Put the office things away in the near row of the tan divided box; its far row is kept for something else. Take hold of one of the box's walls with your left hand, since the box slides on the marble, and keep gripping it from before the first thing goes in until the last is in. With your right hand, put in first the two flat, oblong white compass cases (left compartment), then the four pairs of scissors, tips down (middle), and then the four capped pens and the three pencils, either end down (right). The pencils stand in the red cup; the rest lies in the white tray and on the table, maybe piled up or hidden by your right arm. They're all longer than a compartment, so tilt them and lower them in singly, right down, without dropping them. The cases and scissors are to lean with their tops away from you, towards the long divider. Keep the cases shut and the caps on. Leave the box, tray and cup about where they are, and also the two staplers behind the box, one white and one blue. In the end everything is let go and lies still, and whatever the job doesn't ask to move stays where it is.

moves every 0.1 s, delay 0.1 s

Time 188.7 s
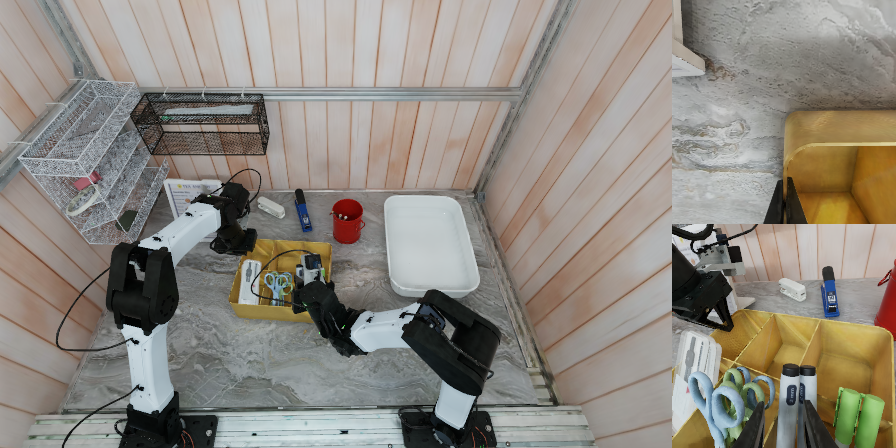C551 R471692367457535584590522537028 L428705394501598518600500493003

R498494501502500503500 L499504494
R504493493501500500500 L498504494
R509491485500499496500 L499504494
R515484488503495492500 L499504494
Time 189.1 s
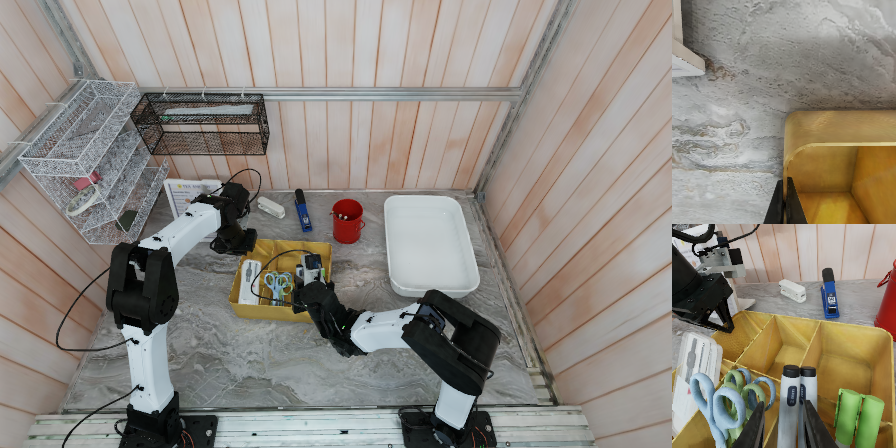C551 R472693366458535584590522537028 L428705394501598518600500493003

R519474496506492490500 L499504494
R524474513508492489506 L498504494
R528482525507494488506 L499504494
R530491531506495488500 L499504494
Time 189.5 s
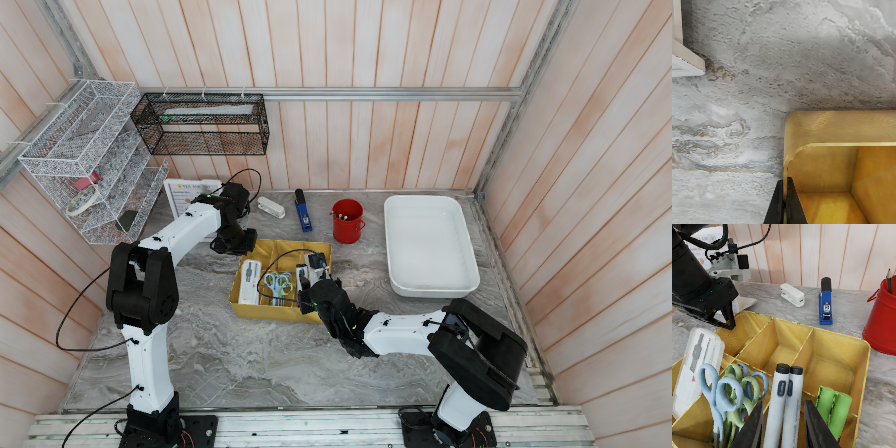C551 R477687366456534583590513542031 L428705394501598518600500493003

R527493529507494488500 L499504494
R525489528508493489500 L498504494
R524486529509493489500 L499504494
R514485519508494493500 L499504494
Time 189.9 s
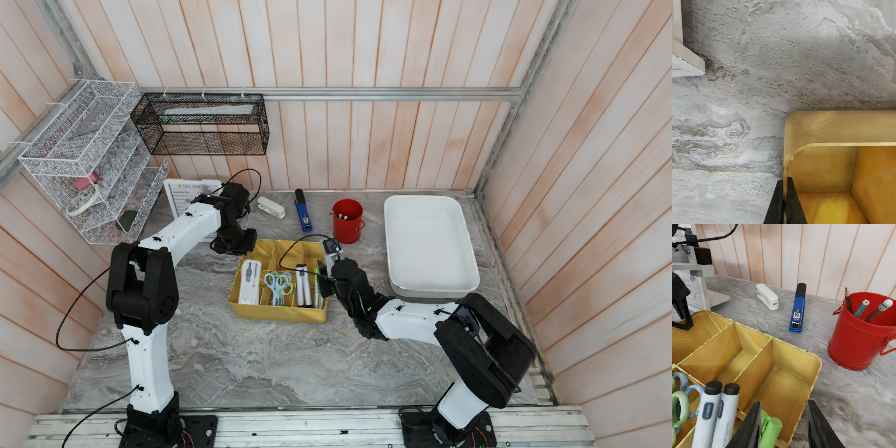C551 R489688377461537584591500542033 L428705394501598518600500493003

R513481520509495494505 L499504494
R514477524510496495505 L499504494
R517474528511497495500 L499504494
R515474526511498497500 L499504494
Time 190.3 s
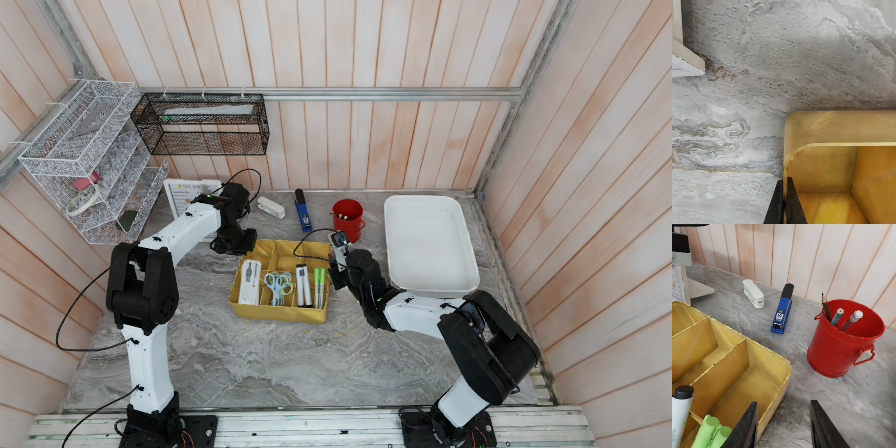C551 R496687383463537585590490543037 L428705394501598518600500493003

R510476522511497498500 L498504494
R506479519510496498500 L499504494
R504480518510496498500 L499504494
R503478518509496499500 L499504494
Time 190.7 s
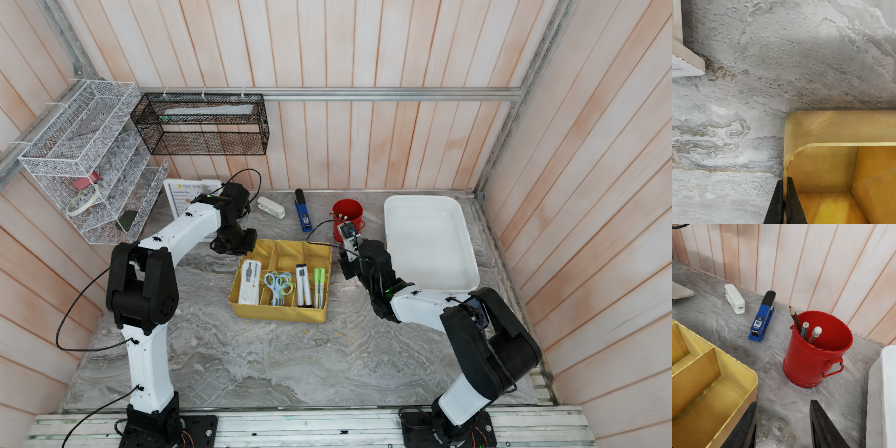C551 R502685389465534587589484542037 L428705394501598518600500493003

R504477517509497500500 L499504494
R500479513508497501500 L499504494
R499481511508497501500 L499504494
R500483511507497501500 L499504494
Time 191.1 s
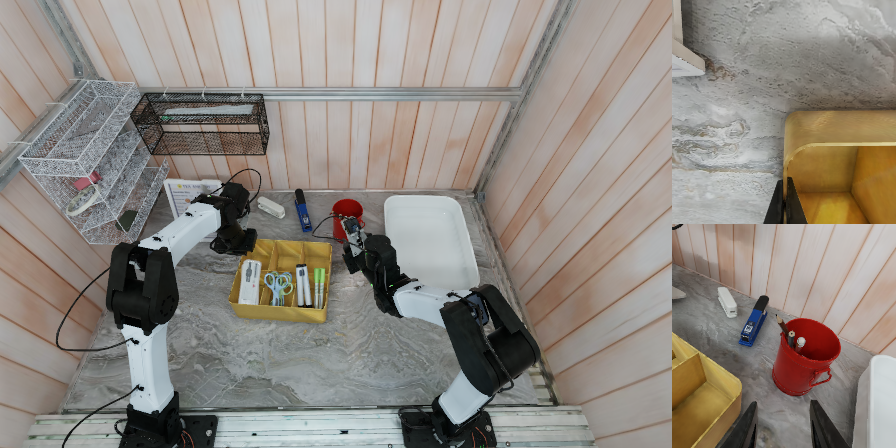C551 R505684392465531588589480542037 L428705394501598518600500493003

R501483512507497501500 L499504494
R503482513507497501500 L499504494
R501481513508497501500 L498504494
R499481510507497502500 L498504494
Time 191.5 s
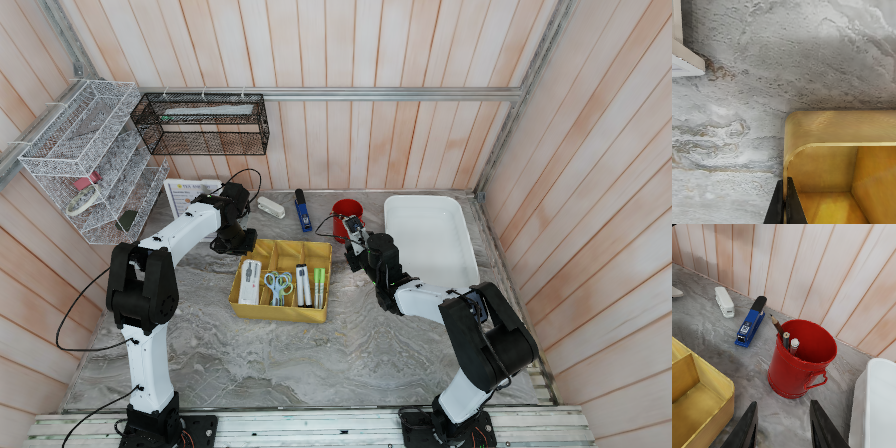C551 R506684394465531588588478542037 L428705394501598518600500493003

R497482508506498502500 L499504494
R496482506506498502500 L499504494
R497482506506498502500 L499504494
R498483506506498502500 L499504494
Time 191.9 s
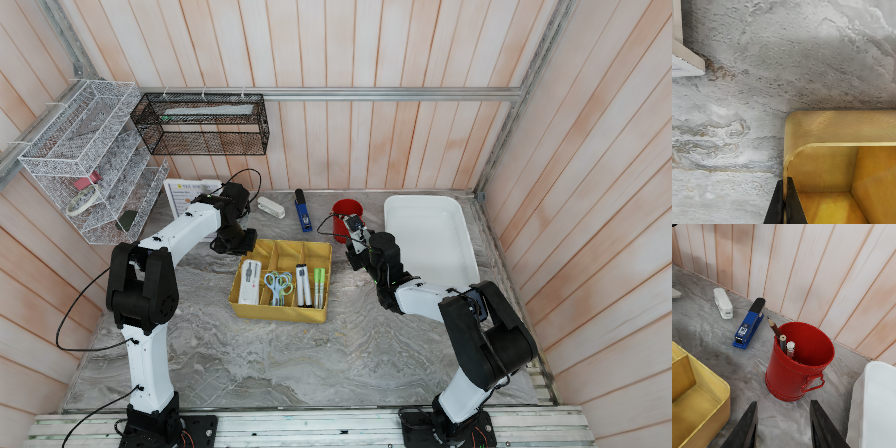C551 R506684394464530589588478543037 L428705394501598518600500493003

R498483506505498502500 L499504494
R497484506505498502500 L499504494
R497484506505498502500 L498504494
R498484506505499502500 L499504494
R498484506505499502500 L499504494
R498484506505499502500 L499504494
R498484506505499502500 L498504494
R498484506505499502500 L499504494
